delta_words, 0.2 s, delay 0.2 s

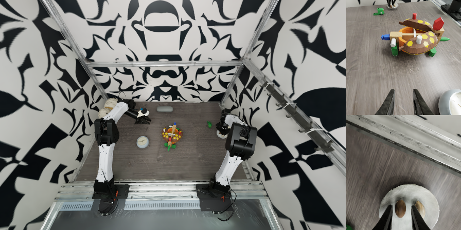R 404 774 446, 26 96 11, 41 0 -91, 26. L -180 681 481, 84 52 -19, -21 -1 -98, 24. Camera 801, 0 78 63, 100 -1 0

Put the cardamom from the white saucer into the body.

R left 3 down 7 away 1 ccw 1 tipleft 1 close 1 L right 0 open 1
